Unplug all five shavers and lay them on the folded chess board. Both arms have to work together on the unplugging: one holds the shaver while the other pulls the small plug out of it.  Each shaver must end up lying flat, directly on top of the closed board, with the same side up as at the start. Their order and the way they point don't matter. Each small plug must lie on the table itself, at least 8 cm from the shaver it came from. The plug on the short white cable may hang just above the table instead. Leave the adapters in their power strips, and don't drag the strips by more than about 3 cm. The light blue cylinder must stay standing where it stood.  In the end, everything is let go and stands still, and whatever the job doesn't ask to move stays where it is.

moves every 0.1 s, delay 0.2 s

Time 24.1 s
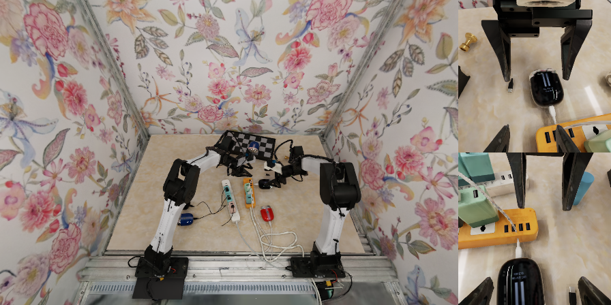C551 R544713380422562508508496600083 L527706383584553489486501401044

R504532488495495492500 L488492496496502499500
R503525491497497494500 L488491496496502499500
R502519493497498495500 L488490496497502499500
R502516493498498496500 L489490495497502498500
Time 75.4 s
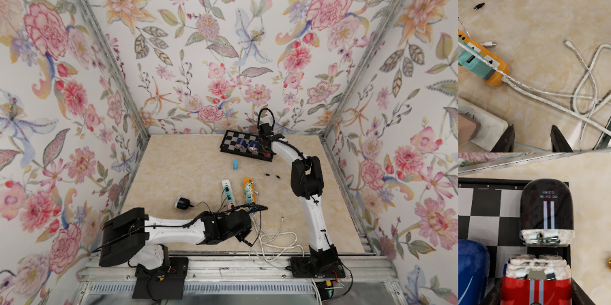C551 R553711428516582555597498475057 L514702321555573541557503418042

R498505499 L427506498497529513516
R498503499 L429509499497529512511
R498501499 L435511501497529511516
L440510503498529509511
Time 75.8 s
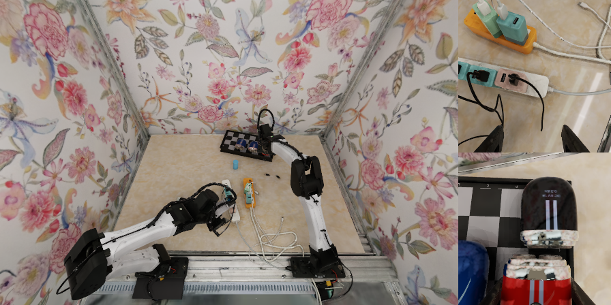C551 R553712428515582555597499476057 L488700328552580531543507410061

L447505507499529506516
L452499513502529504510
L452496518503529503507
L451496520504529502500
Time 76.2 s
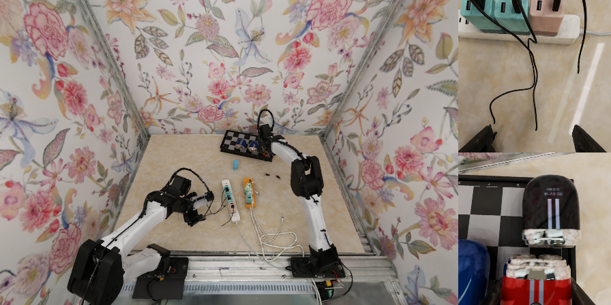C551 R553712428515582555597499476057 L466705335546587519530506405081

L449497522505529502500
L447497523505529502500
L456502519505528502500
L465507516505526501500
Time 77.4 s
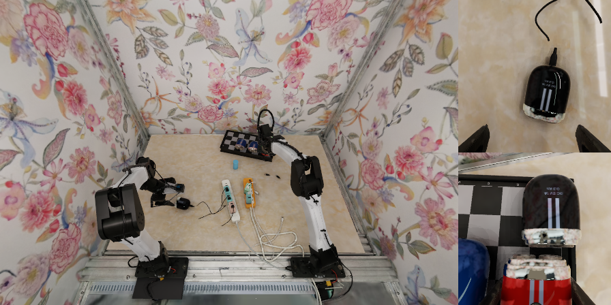C551 R553713428515582555597499476057 L436710352544589509493513401082

L504501493
L503499495
L502498497
L502498498
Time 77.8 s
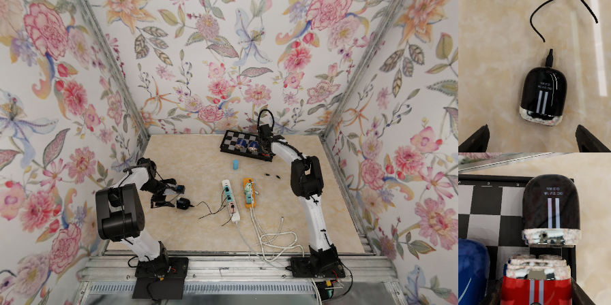C551 R553713428515582555597499476057 L437711351544589508490513401082

L502498498
L502498498
L501498499
hold
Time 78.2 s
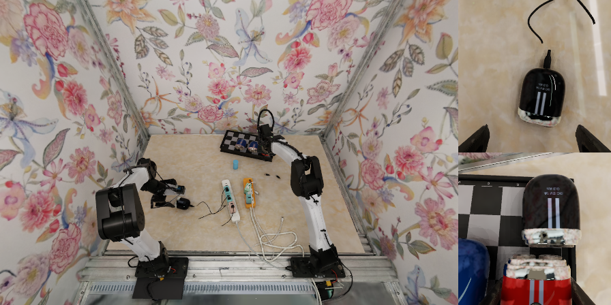C551 R553713428515582555597499476057 L437711350544589507490512401082

hold
hold
hold
hold
hold
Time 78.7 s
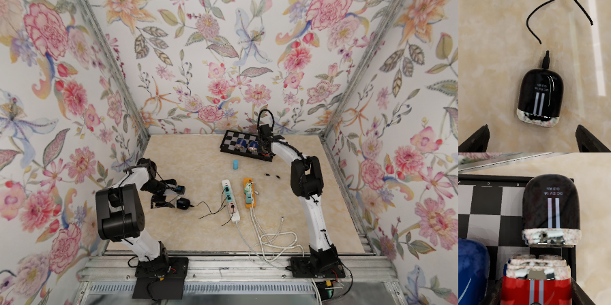C551 R553713428515582555597499476057 L437710350544589507490512401082

hold
hold
R500499500500500500514 L505504499498501499500
R501499500500500500512 L509509498496503498500
R500491498500500500509 L515520496493506497500
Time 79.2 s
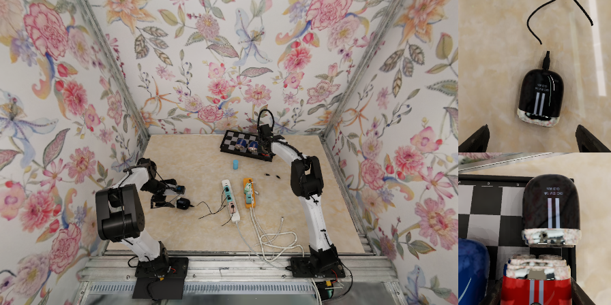C551 R553713428515582555597499476059 L437710350544589507490513401082

R499484496 L518531494489508496500
R498464492 L514535495488508496500
R497443488 L509532498490508497500
R487433485505492500500 L503522502495506498500
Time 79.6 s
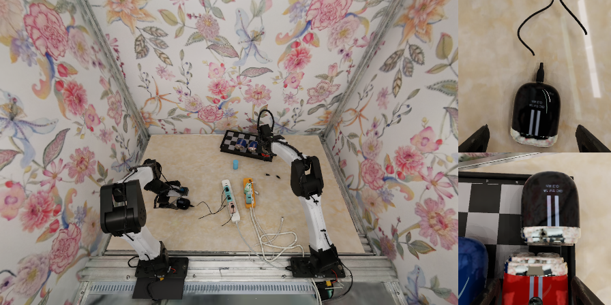C551 R553713426515583553597498476069 L442717347548588494483503402082

R474432481508484501500 L501514506499505499500
R461453477510474500500 L500508508501503499500
R451477478510467501500 L500505508
R446495481511463501500 L499505507501502500491
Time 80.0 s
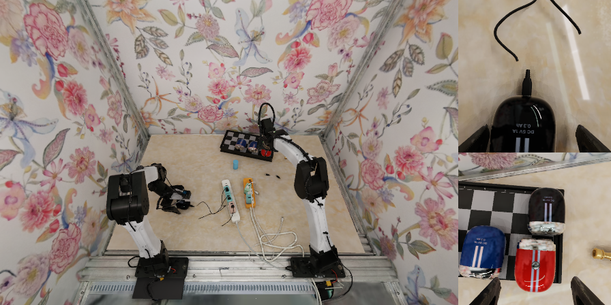C551 R549695421510581558599499486069 L443721346549586487479498402082

R444497486513461503500 L499505506501502500491
R441489488516460506500 L499505506501501500469
R438478489519459509500 L499505506501501500474
R435470488521459511491 L500504505500501500485
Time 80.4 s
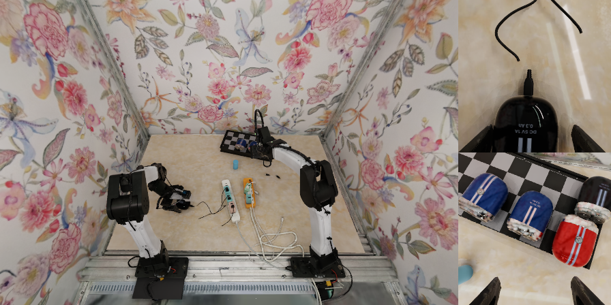C551 R535702411489579560598498520069 L443722347549586488478499402062

R434469485521459513491 L499504503500501501491
R434470480520459514491 L499495502501501502491
R436472476519459515495 L499487501501500503491
R438471473518459516493 L504469509
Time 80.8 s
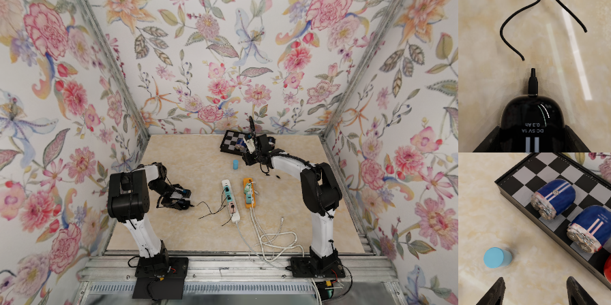C551 R520700405460569560584502554058 L444722348550586487478499403057

R440471470518459518495 L509452517500498501490
R444472466517459520493 L522451532499494496490
R448476461515459521495 L534458540496491492490
R453483457512459521495 L543467543492488486490
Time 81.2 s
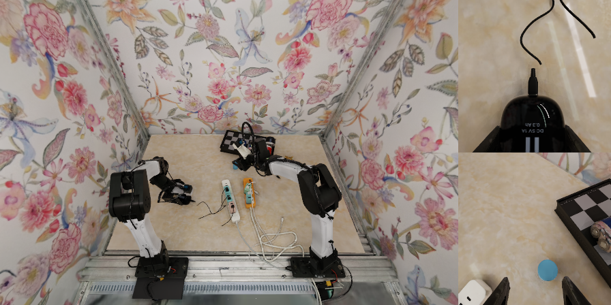C551 R504697397432555548559504580049 L446713356548587491476503403057

R457491454510458521500 L547474545489486483490
R459501459507464518500 L543474540489486483490
R461508464504470515500 L539470537491486483490
R467506474503480510500 L530473525492489486490
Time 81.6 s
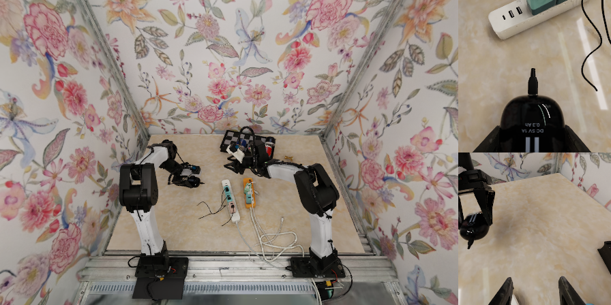C551 R492693387410537525528504596045 L459707374558581494484504401057

R473500484503487508500 L522478515493491489490
R483492493504492506500 L513486504493493492490
R489490499504494505500 L508489499494495494490
R493493499502495504500 L505491497496496496490
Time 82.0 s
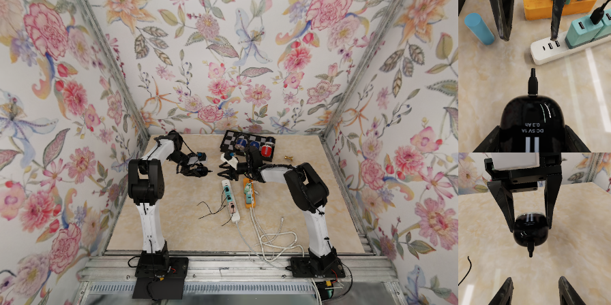C551 R485697381406531512514504599045 L466702382566575496492502400057

R494496499501496503500 L504491498497497496490
R495499498501496503500 L503491498497498497490
R495499498501496502500 L503491498498498497490
R496500498500497502500 L503492498498499497490
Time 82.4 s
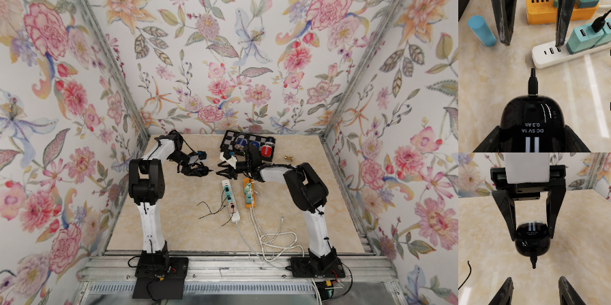C551 R484695381405529511513503599045 L466702382567574496494500400057

R497499498 L502494499
R498499499 L501495499
L500497500
hold
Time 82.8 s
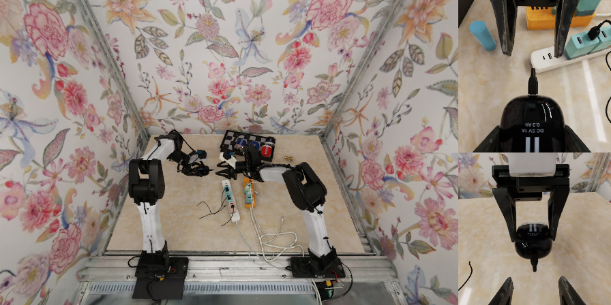C551 R483695381404527509510503599045 L467700382569572495495498400057

hold
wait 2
R496504500
R491506500500499500500
R484508501501498500500
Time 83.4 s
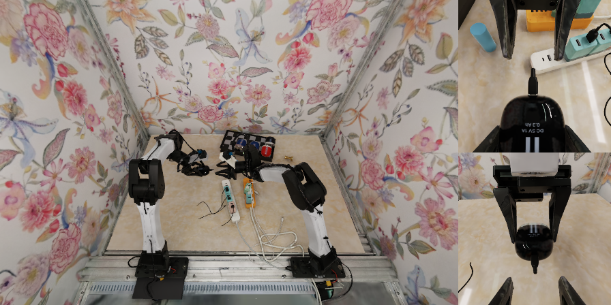C551 R483695381404527509510503599045 L467700382569572495495498400057

R479509501501497500500
R483506501
R488504501501498500500
R495501502
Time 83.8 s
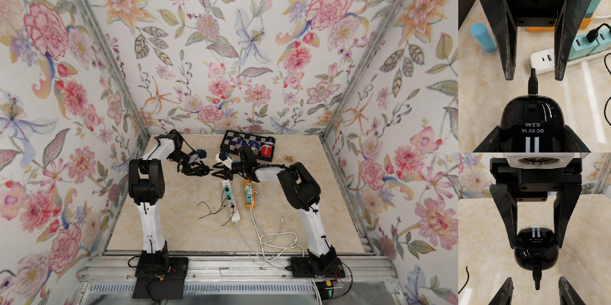C551 R477698381404527505506503600045 L467700382569572495495498400057

R499500503
R501501501500501499484
R502502500500501499484
R502502500500501499463
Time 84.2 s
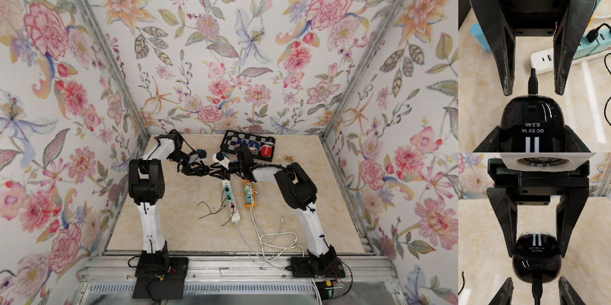C551 R475698381404526505505502600037 L467700382569572495495498400057

R502502500500501499471
R502502500500500499490
R501502500500500499493
R506501499499500499493 L496500501
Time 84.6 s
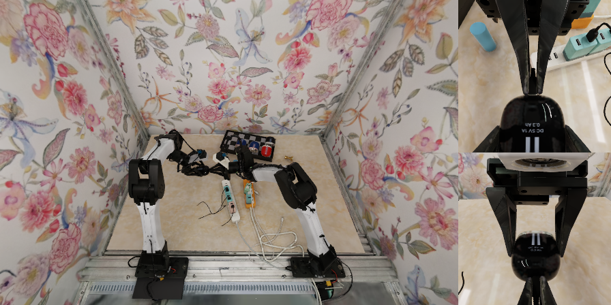C551 R475698381404526505505502600008 L467700382569572495495498400057

R510500499499500499493 L492501501
R519498499 L485503501
R526497496 L478505501
R531496497 L473506502
R535496500 L466509505501498502490
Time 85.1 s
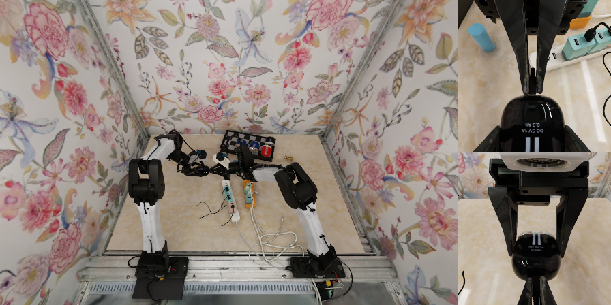C551 R476697380403525504504500600008 L468699380570571493492498400057

R533499502497501499493 L463511508502497505490
R531501504496501498493 L461512509502496507490
R516496500 L478511504500499505490
R504488495 L495512497498502504490
